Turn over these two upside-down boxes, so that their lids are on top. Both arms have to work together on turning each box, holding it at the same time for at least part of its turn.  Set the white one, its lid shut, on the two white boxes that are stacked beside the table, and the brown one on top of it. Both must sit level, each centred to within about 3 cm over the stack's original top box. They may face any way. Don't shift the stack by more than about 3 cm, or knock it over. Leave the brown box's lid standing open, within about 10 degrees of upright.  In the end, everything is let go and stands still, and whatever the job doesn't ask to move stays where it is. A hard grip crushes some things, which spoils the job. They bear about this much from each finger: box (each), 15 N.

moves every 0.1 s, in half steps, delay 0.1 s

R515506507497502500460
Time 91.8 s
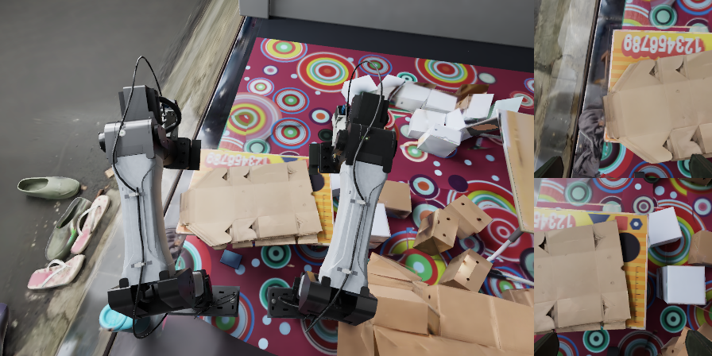C559 R540644347500588548600500499092 L446645352500587549600502497093

R531512512496502498460
R575530533489506495481
R608540549485508493500
R639548565481508491500
R652544573484506487500
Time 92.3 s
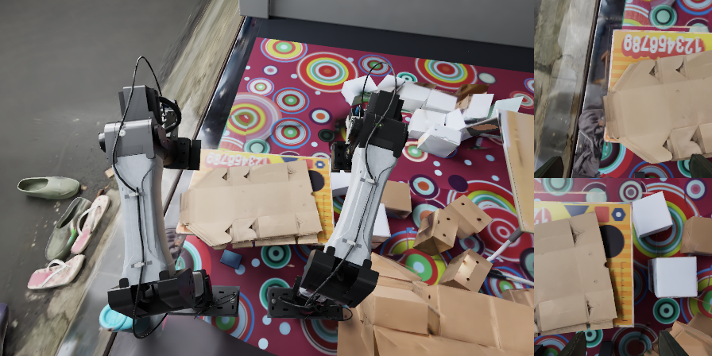C559 R553652352503593538600500492053 L446645352500587549600502497093

R660550560485506486500
R664558545484506484500
R663568519482506488500
R663576505483504490500
R661584492484504494500
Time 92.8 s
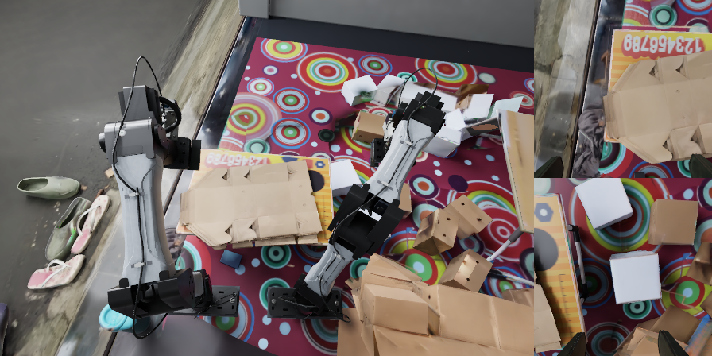C559 R585669361508598521599495484053 L446645352500587549600502497093

R660588487484502494500
R651600488487500495500
R643610494488500494500
R617622503491498494500
R597630509495498493500
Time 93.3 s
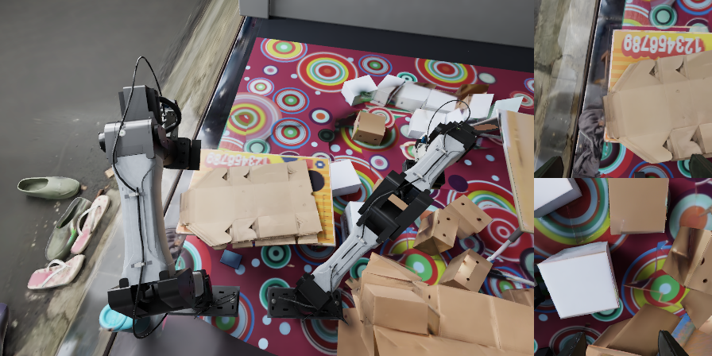C559 R615694358508599507598494480053 L446645352500587549600502497093

R570614512
R551598510
R532570504
R523552501
R515530497
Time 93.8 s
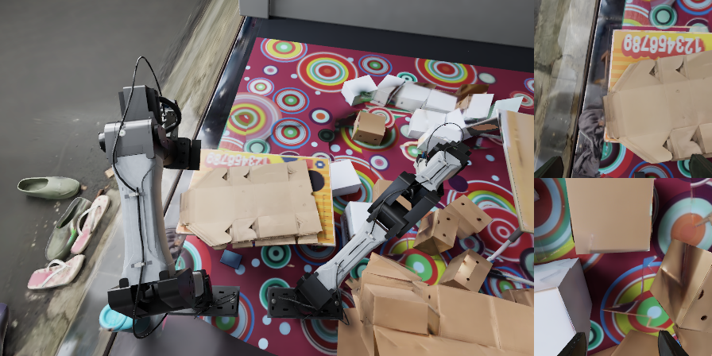C559 R626715361511599506598491481053 L446645352500587549600502497093

R512518496
R512510496
R512508496
R509508496
R506504498
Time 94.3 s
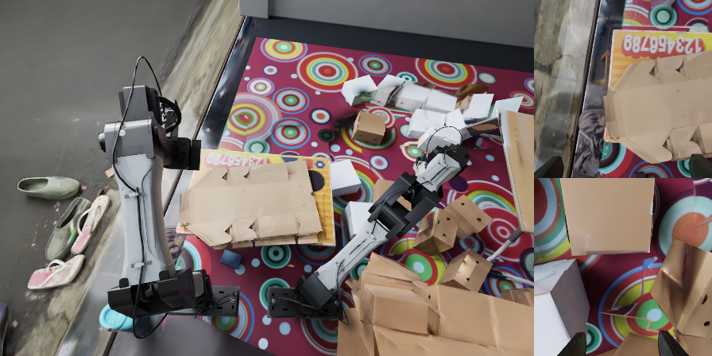C559 R627718360510599506598491481053 L446645352500587549600502497093

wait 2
R502498503
R502498503
R502498503
R502496503
R502496503
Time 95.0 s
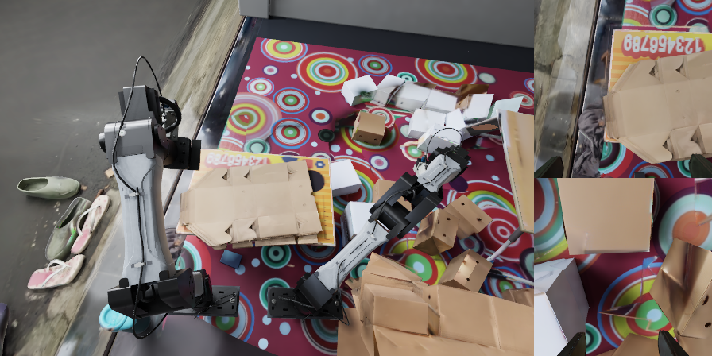C559 R628719360510599506598491481053 L446645352500587549600502497093

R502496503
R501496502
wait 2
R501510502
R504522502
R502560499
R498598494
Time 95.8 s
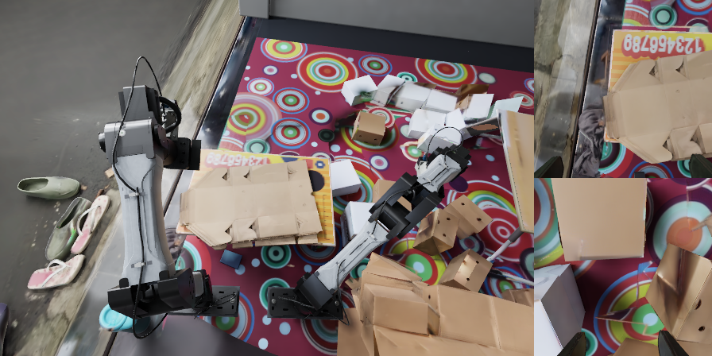C559 R630719362513599508597488481053 L446645352500587549600502497093

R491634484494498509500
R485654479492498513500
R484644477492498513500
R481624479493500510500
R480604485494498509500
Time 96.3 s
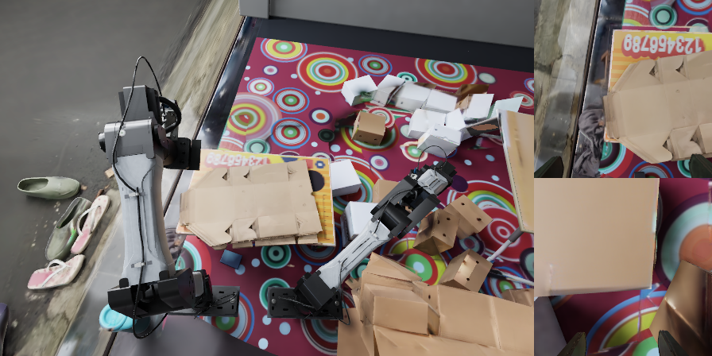C559 R633742362514599509597488481053 L446645352500587549600502497093

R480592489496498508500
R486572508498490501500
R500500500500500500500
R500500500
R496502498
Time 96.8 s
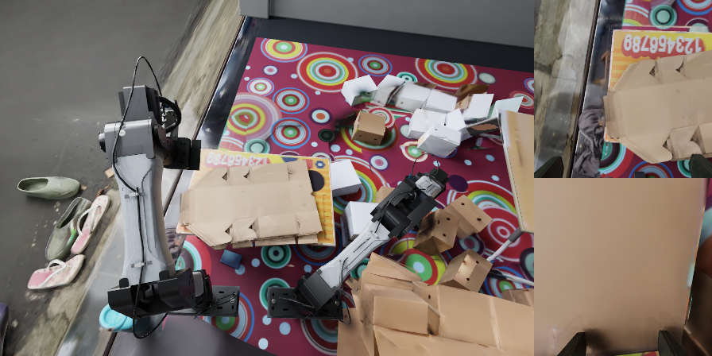C559 R634751363515598509598487483053 L446645352500587549600502497093

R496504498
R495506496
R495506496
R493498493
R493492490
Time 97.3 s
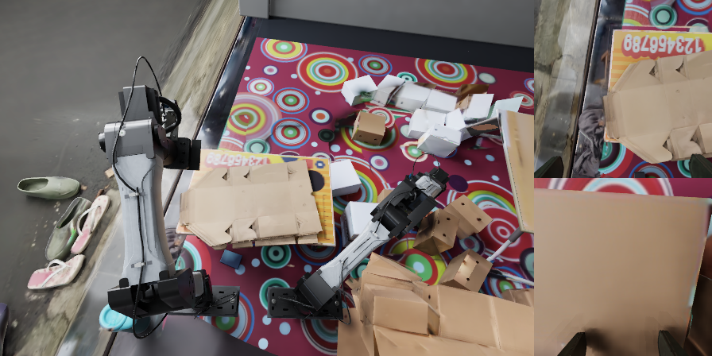C559 R634751363515598510598487483053 L446645352500587549600502497093

R490480475496502505500
R487470458495502506500
R486470432492502513500
R486472414487504516500
R492488430492502513500
R496500456496498508500
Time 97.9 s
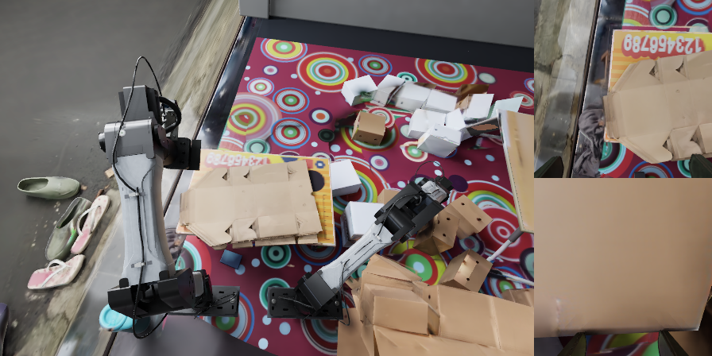C559 R631752352506600502598494480053 L446645352500587549600502497093

R493516480
R490532493
R492538516503490498500
R488542531502486496500
R486534546504480495500
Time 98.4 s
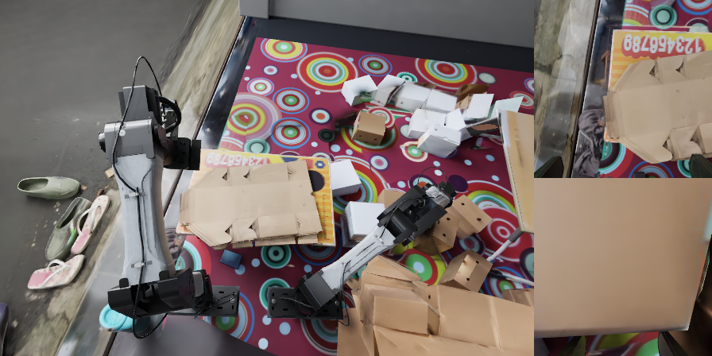C559 R634754350508600504598493481053 L446645352500587549600502497093

R490520561504476492500
R498506580507470485500
R504498585511466480500
R505498583509464479500
R503502577506462481500
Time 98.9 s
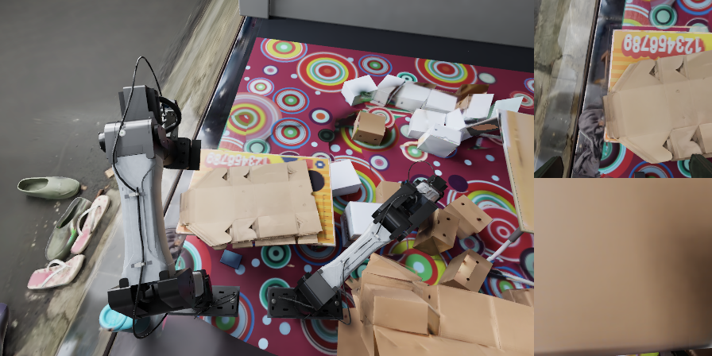C559 R636758362517598510599484494053 L446645352500587549600502497093

R502506575505462479500
R503504577504462478500
R500504576504462478500
R501502578504462478500
R498482556502468482500
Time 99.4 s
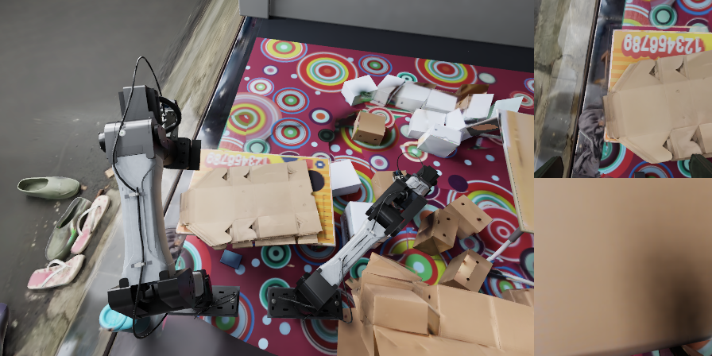C559 R639758377528594521594469513053 L446645352500587549600502497093

R494462536501474484500
R490434510501482492500
R483408493502488496500
R461370511512492504500
R442342536523496511500
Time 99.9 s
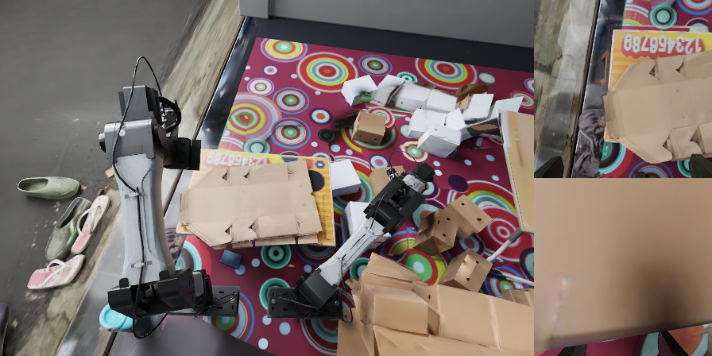C559 R637755379529593523591466524053 L446645352500587549600502497093

R417348559530498518500
R391370577532500524500
R363412597530498528500
R349442609525500529500
R344456613522502528500
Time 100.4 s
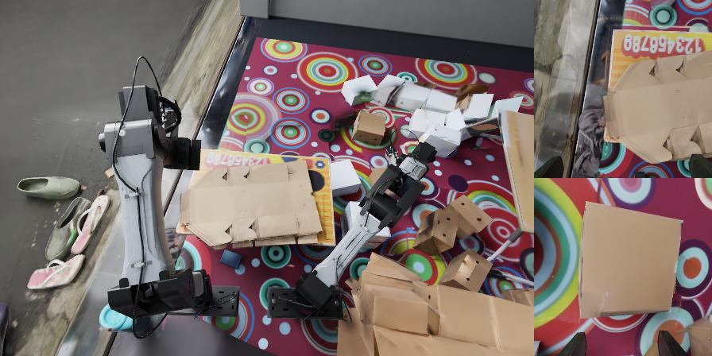C559 R623734390522591536593470520053 L446645352500587549600502497093

R346454611521504527500
R357448606523506525500
R370440604523506523500
R395438594524508520500
R412438587522506517500
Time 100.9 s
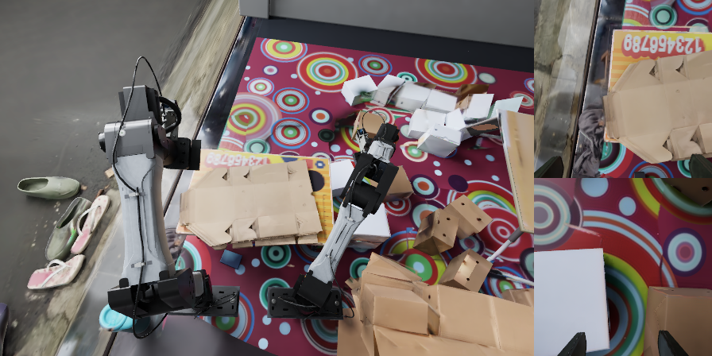C559 R595731411509589544597481518053 L446645352500587549600502497093

R434454562516506516500
R450468543511504512500
R465490520505502511500
R474498509501500509500
R477498506501500509500
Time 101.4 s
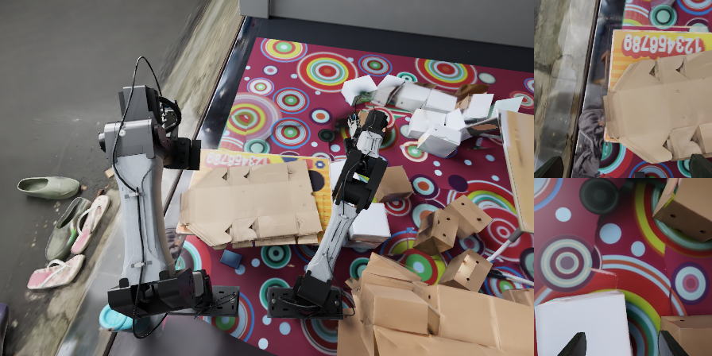C559 R587724420508586551598483513053 L446645352500587549600502497093

R477500506502498506500
R477498506502498506500
R477500506502498506500
R479500505502498506500
R485500503
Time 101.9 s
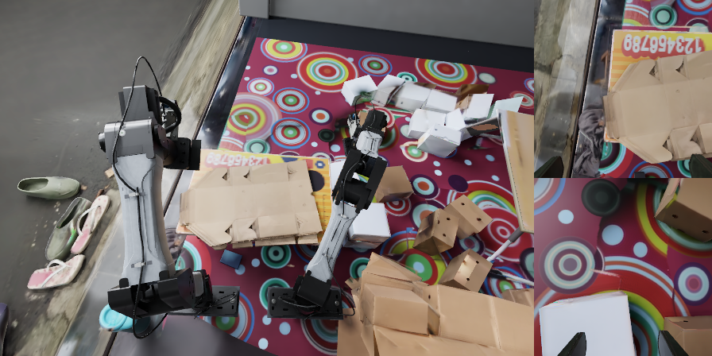C559 R586724421506585552598485513053 L446645352500587549600502497093

R491500501
hold
hold
hold
R497512500
R494524502
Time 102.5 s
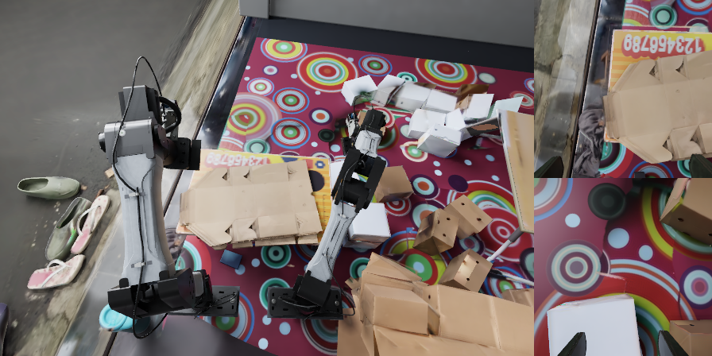C559 R584724422504585552598487513053 L446645352500587549600502497093

R485560506499498498500
R476594505
R468630503492498499500
R466648500487500499500
R480630507489500498500
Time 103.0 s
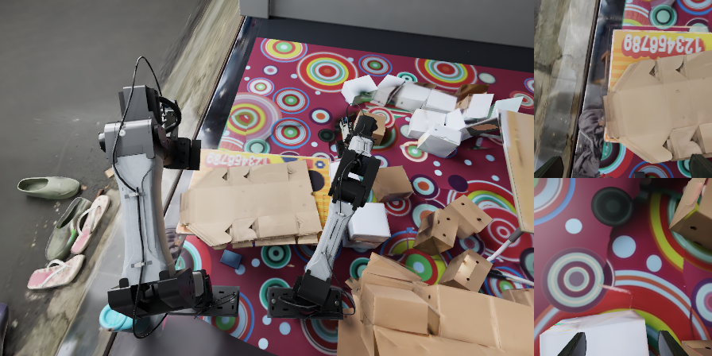C559 R580735426504583556598485515053 L446645352500587549600502497093

R497604517493502497500
R515570536499504496500
R525546549504506492500
R528530512495512496500
R529526475486518500500
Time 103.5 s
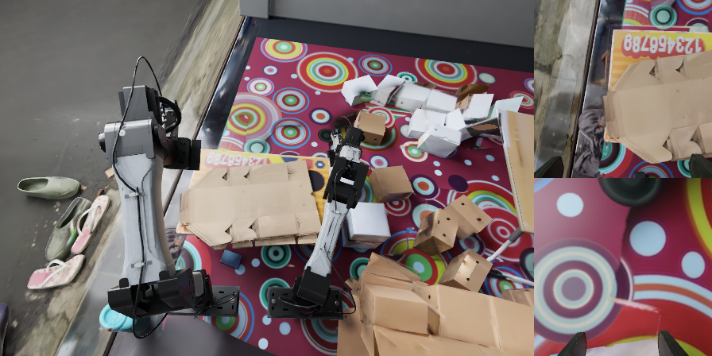C559 R578755430502585553598487516053 L446645352500587549600502497093

R535514449480522502500
R538512436478526503500
R541512422476532507500
R550512411473538510500
R555512405473544510500
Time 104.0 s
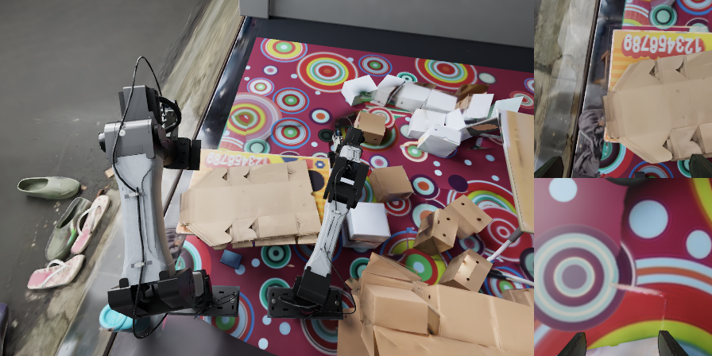C559 R578756425502589546599493509053 L446645352500587549600502497093

R558510405474546509500
R552478429480540507500
R548434461490532503500
R547388494501522494500
R544360510507512490500
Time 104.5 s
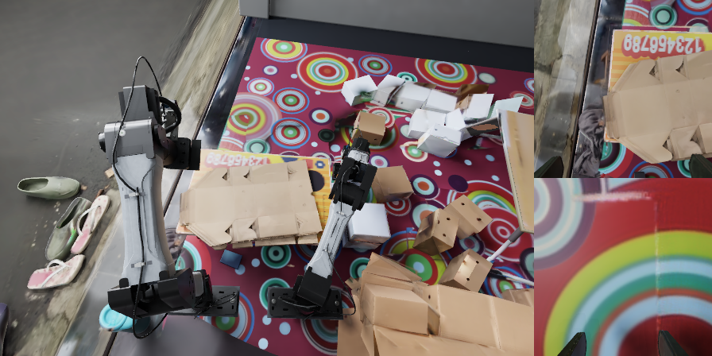C559 R582761408501596527599503488053 L446645352500587549600502497093

R544350489510504490500
R545350460513498491500
R545360436511494492500
R543370433513488494500
R534388444511486495500
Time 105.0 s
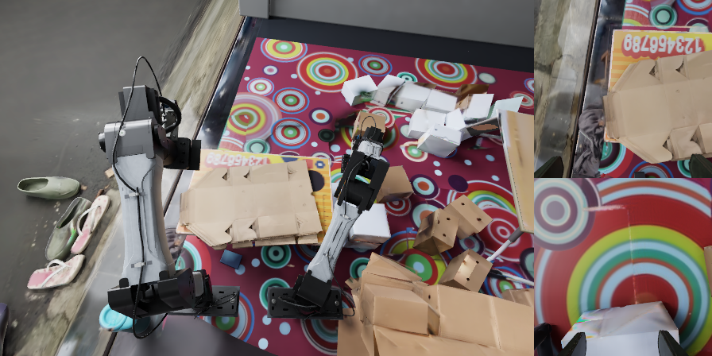C559 R586738402503595530599502486053 L446645352500587549600502497093

R525404455511486495500
R517428466508488494500
R512446472505490497500
R513460481503492498500
R514468485502496496500
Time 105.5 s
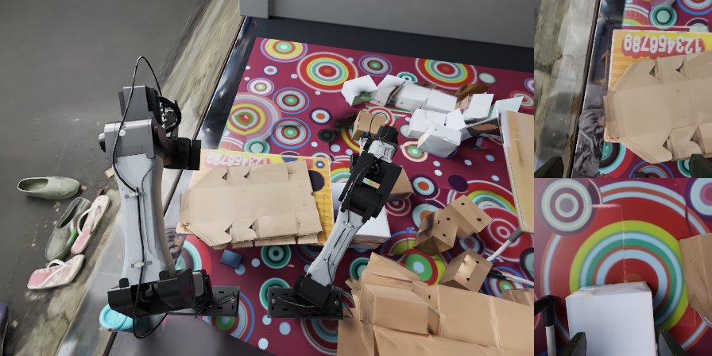C559 R588726396501594534600502492053 L446645352500587549600502497093

R514470488504498495500
R515470490
R516468491504498495500
R518464494505498494500
R517470496504498495500
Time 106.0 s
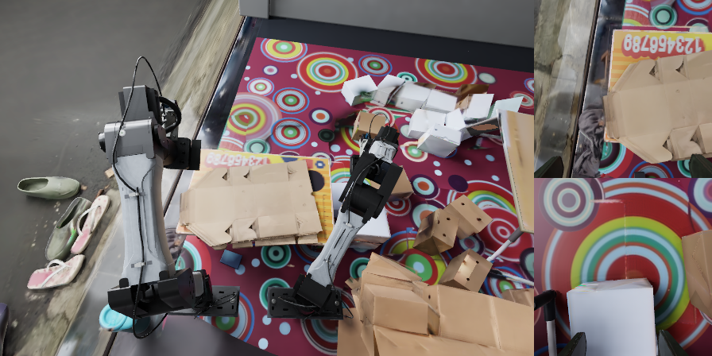C559 R588726394501594534600502493053 L446645352500587549600502497093

R509482496
R502498496
R499504496
R500504497
hold
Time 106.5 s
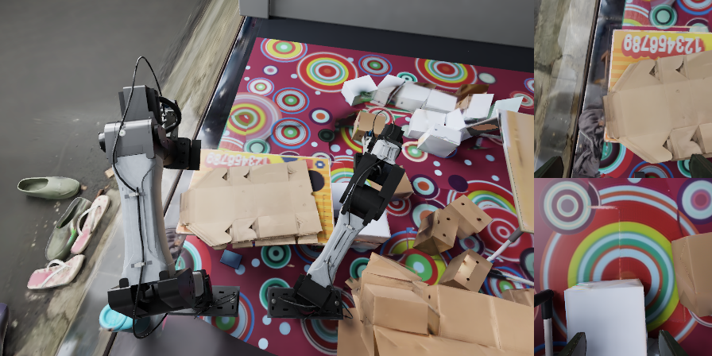C559 R590722394502593536600500494053 L446645352500587549600502497093

hold
R502512496498502501460
R505522494498500501460
R508550484494500502468
R513578476491498501487
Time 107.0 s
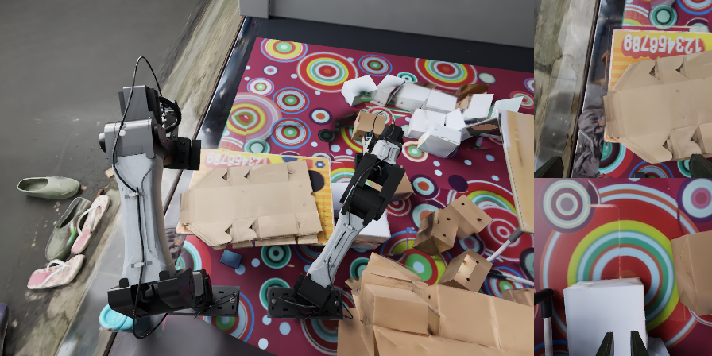C559 R590723393502594535600500494008 L446645352500587549600502497093

R514608468487496502500
R513634459481494504500
R509640457479494505500
R508628463482494503500
R503600473487496502500
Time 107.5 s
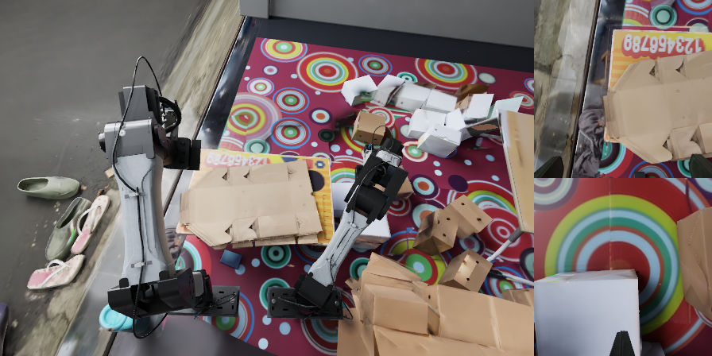C559 R593738389501595530600500496000 L446645352500587549600502497093

R501580480491498501500
R498568487493500500500
R497564485493500500500
R496562483491500501500
R494560482491500501500
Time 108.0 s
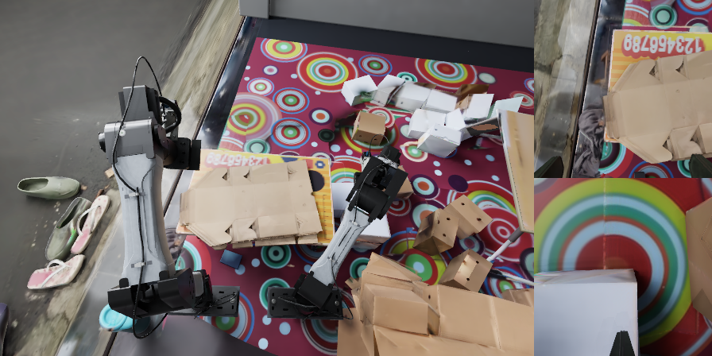C559 R594746388501596530600500497000 L446645352500587549600502497093

R496552483491500501500
R497546485491502501500
R497542485491502501500
R495542486491502501500
R495540486493502500500
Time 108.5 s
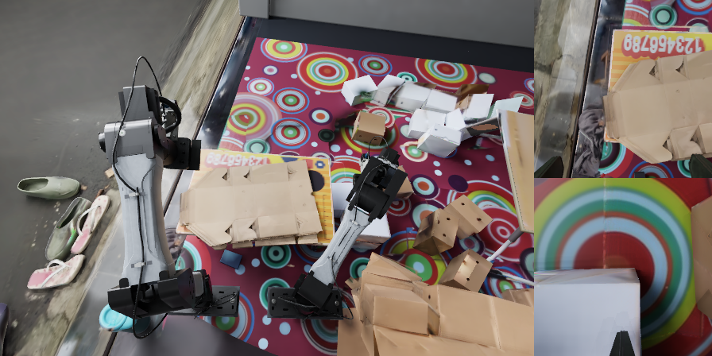C559 R594748388500596529600500498000 L446645352500587549600502497093

R495540486494502502500
R496534488494500502500
R497520492
R498516494
R498516494
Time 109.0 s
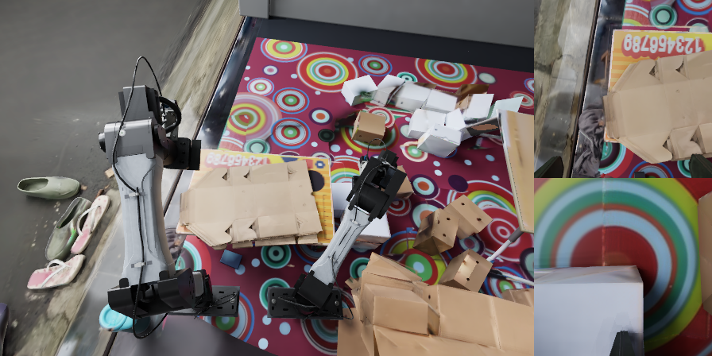C559 R594750387500596527600501498000 L446645352500587549600502497093

R498516494
R498514494
R498514494
R497514495
R497514495
R497514495
R497514495
R497514495
R497514495
R502514496498500504500
R508514497499500506500
R525512497503500510500
R540512498506500515500
R553516499506500518500
R557522497502500520500
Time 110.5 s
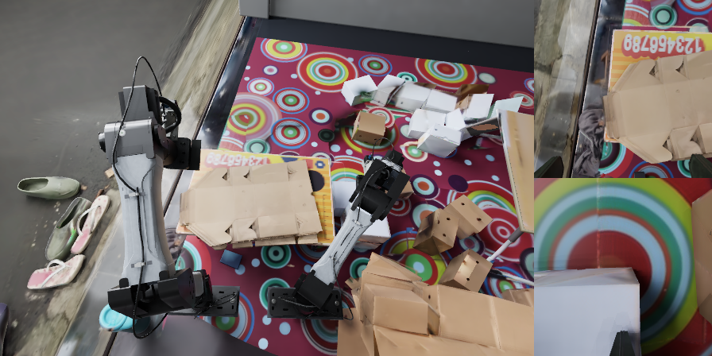C559 R598750388495595529600507497000 L446645352500587549600502497093

R548534495502498516500
R537542496501496512500
R517546500500492510500
R514534517505492507500
R522498531514494500500
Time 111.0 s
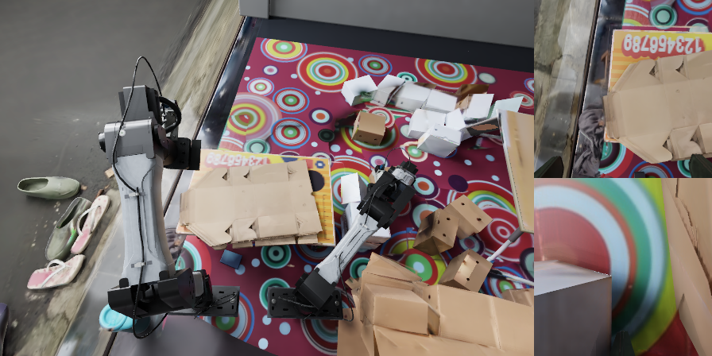C559 R608763383487596524599515494000 L446645352500587549600502497093

R525474536518496497500
R523462533515496497500
R519460533515496497500
R511462529513496498500
R507462524512498499500
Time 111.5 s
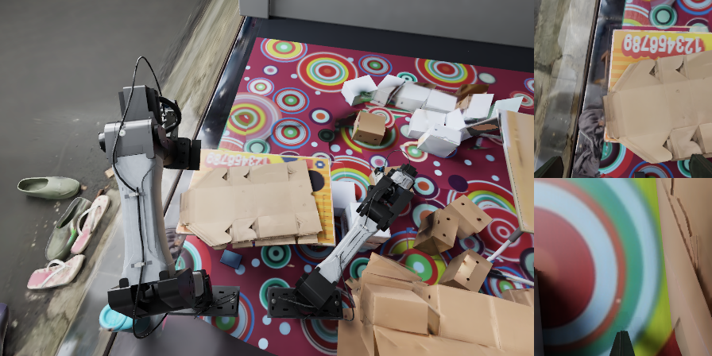C559 R610766384487596525599515495000 L446645352500587549600502497093

R507462524512498499500
R507462524512498499500
R509464523512498499500
R511466522510498497500
R511468519508498497500
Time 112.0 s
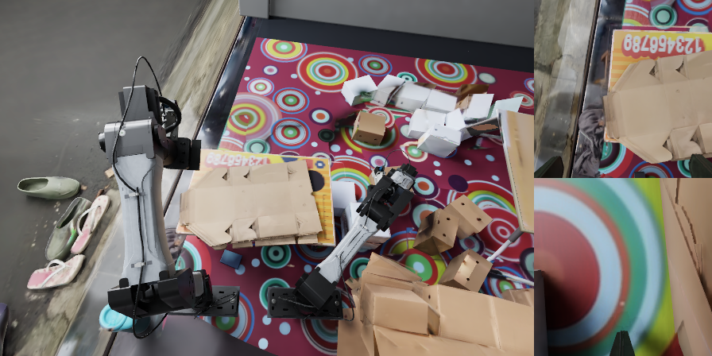C559 R609766385485595527599516496000 L446645352500587549600502497093

R512472514505500497500
R510476510
R505482504
R505484504
R504488502
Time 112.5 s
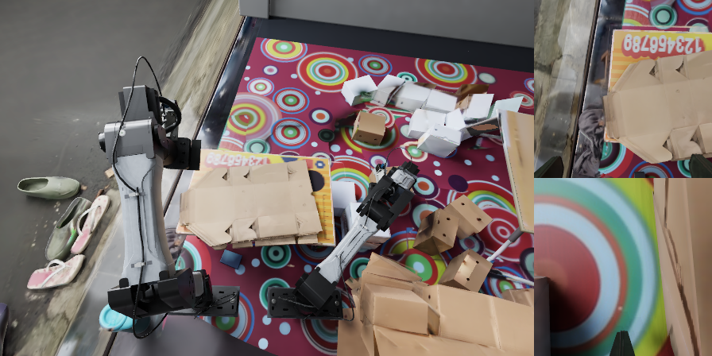C559 R610763387486595529599515497000 L446645352500587549600502497093

R503494500
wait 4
R499490498
R497480500
R492452499
R485432496
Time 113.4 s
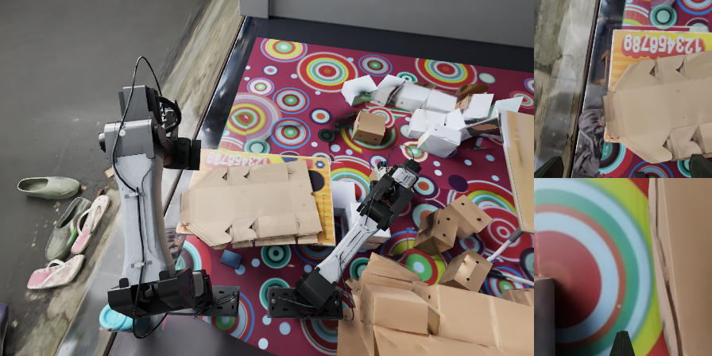C559 R611759388487594530599514497000 L446645352500587549600502497093

R458432493496502498500
R433446491497504495500
R405478487493508490500
R379502488489510488500
R372522483485510489500
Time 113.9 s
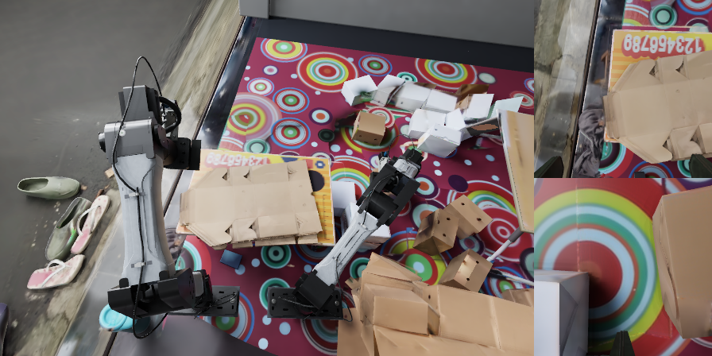C559 R604743388494594534600508496000 L446645352500587549600502497093

R383532477482514488500
R427542473484514492500
R463550475487512495500
R484552477490510497500
R489556478490508497500
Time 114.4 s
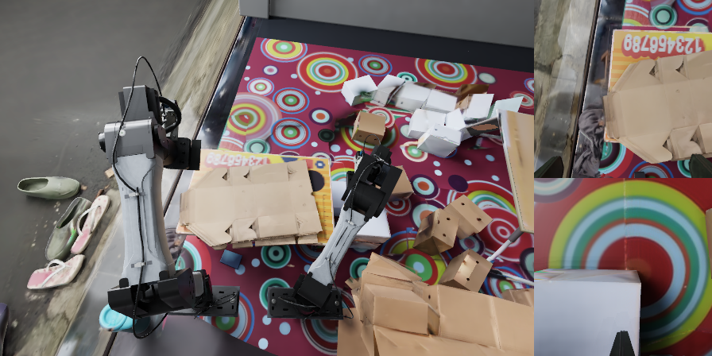C559 R588745389501595532600501493000 L446645352500587549600502497093

R484560474488504501500
R483562473487504502500
R482562471487502502500
R481562469485502503500
R480562468486502505500
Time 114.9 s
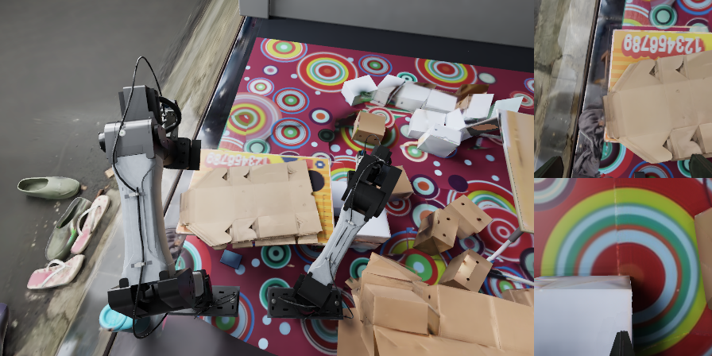C559 R589745390504594533600499491000 L446645352500587549600502497093

R478562469486502505500
R475564469486502505500
R475562469486502505500
R480556468486502505500
R488534479490502503500
R494516492
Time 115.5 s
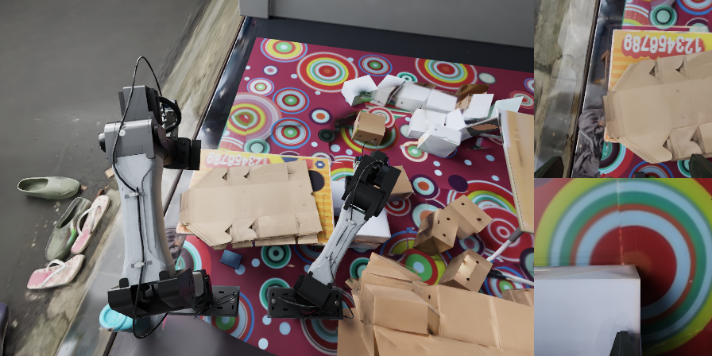C559 R587750387503596529599501489000 L446645352500587549600502497093

R493516493
R493514493
R493514493
R493514493
R493514493
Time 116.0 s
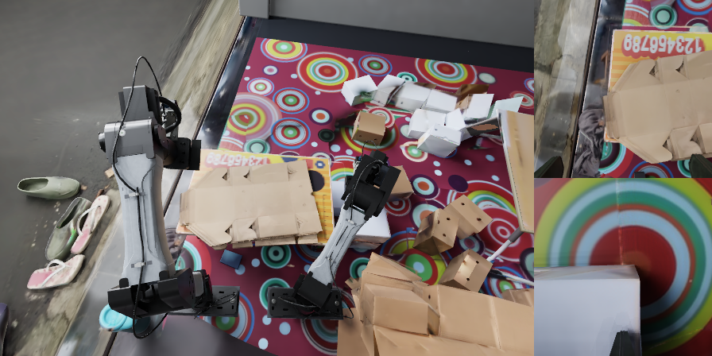C559 R587750387503596529599500489000 L446645352500587549600502497093

R493514493
R493514493
R493514493
R493514493
R499514496498498504500
R505514497
R520514501500498510500
R537512503500498514500
R552514507506498523500
R567518504510498527500
R569526500513498535500
R563536495516496543500
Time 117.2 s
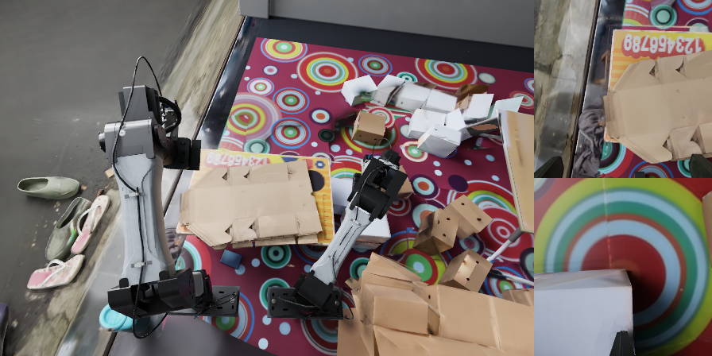C559 R595750389492595530598513487000 L446645352500587549600502497093

R544542493518496546500
R526540499523494550500
R520508518528494536500
R531472537534496520500
R532448541532496507500
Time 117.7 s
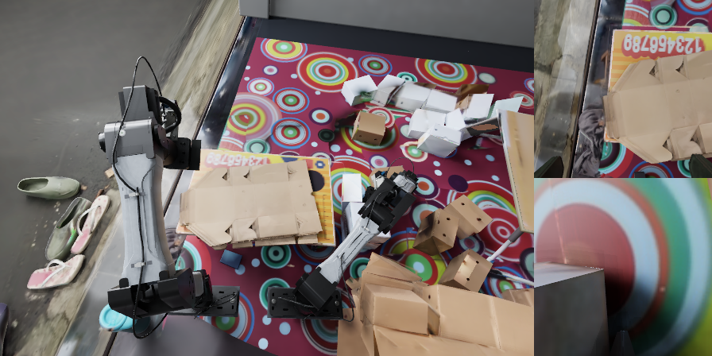C559 R602766383465589531590541484000 L446645352500587549600502497093

R526452533526496501500
R518458522518496502500
R517462517516496501500
R519464516516498498500
R522464517516498498500
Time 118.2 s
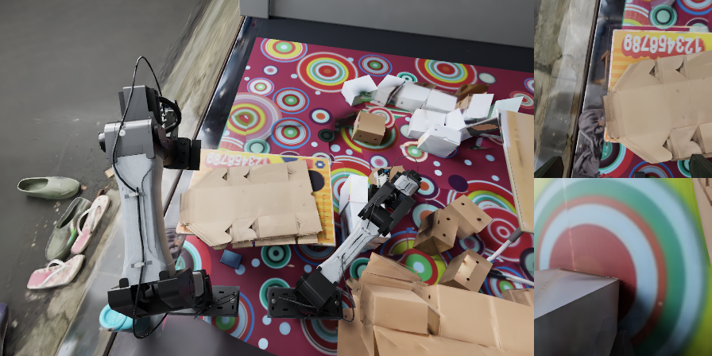C559 R603764385463586536589544487000 L446645352500587549600502497093

R519466513513498498500
R516468513510498497500
R510476510506500498500
R506482508
R505484507
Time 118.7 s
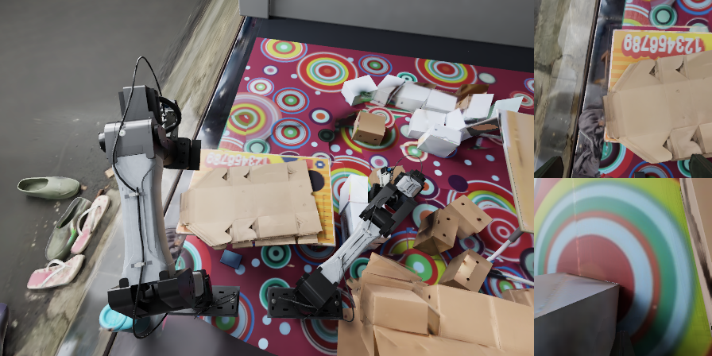C559 R605761387462583540589545490000 L446645352500587549600502497093

R505486507
R503486505
R506486505
R503486505
R503488505
R502492503
hold
